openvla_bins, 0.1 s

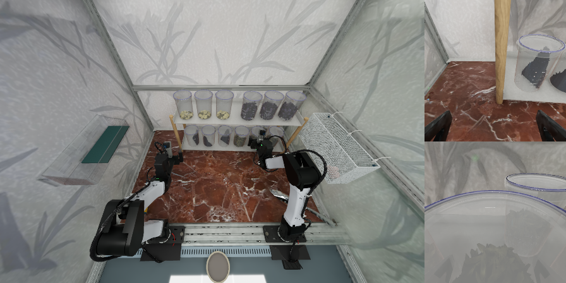R 315 -32 916, 1 -67 74, 100 1 -1, 88. L -241 57 776, -4 -58 82, 100 -3 3, 93. Camera 802, 0 -64 -77

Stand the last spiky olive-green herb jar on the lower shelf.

128 128 128 128 128 128 128 128 128 128 128 128 128 255
